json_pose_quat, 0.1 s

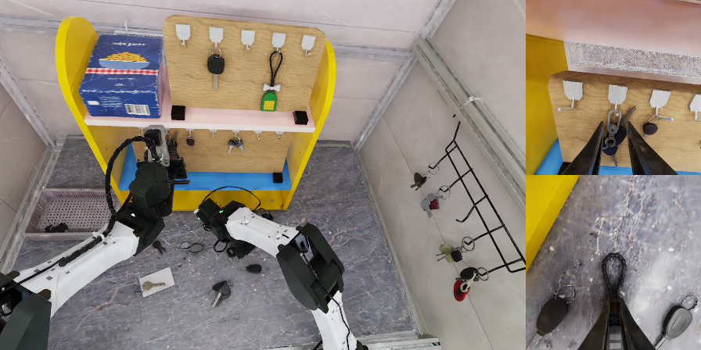R 338 -95 14, 20 -36 -91, -87 -49 0, 13. L 489 124 299, 100 2 -3, 2 -100 9, 29. Camera 1 2 861, 57 -16 -81, -9 -99 14
{"right": {"position": [0.338, -0.095, 0.014], "rotation": [0.107, 0.844, -0.493, 0.183], "gripper": 0.013}, "left": {"position": [0.489, 0.124, 0.299], "rotation": [0.024, 0.718, 0.036, 0.695], "gripper": 0.029}}

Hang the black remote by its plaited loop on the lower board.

{"right": {"position": [0.337, -0.095, 0.018], "rotation": [0.103, 0.844, -0.493, 0.181], "gripper": 0.008}, "left": {"gripper": 0.030}}
